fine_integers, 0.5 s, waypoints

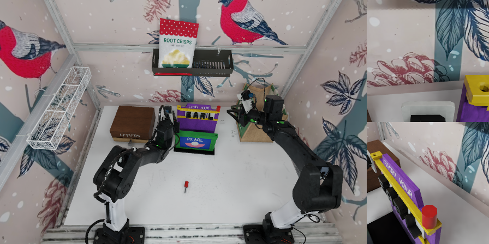R 458 -176 284, 63 71 -31, 75 -66 0, 29. L 499 102 201, 98 -11 -14, -11 -99 1, 23. Camera -128 72 919, 63 -3 -78, -2 -100 2
45771,-17568,28402,-20243,-9057,-14589,2928,49880,10228,20147,23056,-1131,20053,2310

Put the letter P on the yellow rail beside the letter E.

45763,-17555,28389,-20244,-9057,-14582,2984,50171,9291,19650,23118,-1131,19993,0
